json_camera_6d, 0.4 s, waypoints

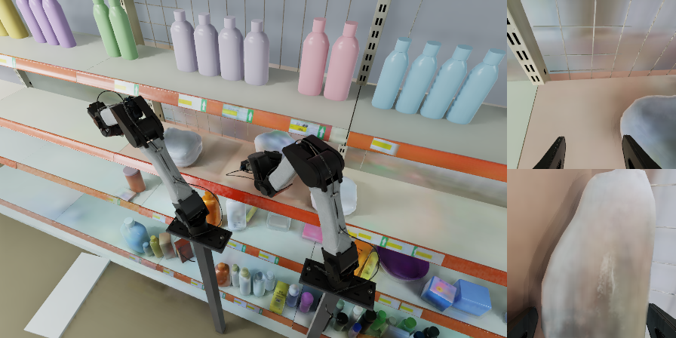R 84 -22 1119, 29 -38 88, 8 -90 -42, 92. L -448 -187 1183, 43 -23 87, 89 29 -36, 52. Camera 811, 0 -72 -69
{"right": {"position": [0.084, -0.022, 1.119], "rotation": [-0.955, -0.193, 0.227, 0.083, -0.905, -0.418], "gripper": 0.092}, "left": {"position": [-0.448, -0.187, 1.183], "rotation": [0.168, -0.929, -0.331, 0.889, 0.287, -0.355], "gripper": 0.052}}

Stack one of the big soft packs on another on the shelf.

{"right": {"position": [0.088, -0.033, 1.143], "rotation": [-0.959, -0.188, 0.213, 0.090, -0.912, -0.399], "gripper": 0.092}, "left": {"position": [-0.470, -0.171, 1.223], "rotation": [0.207, -0.905, -0.371, 0.838, 0.359, -0.410], "gripper": 0.062}}
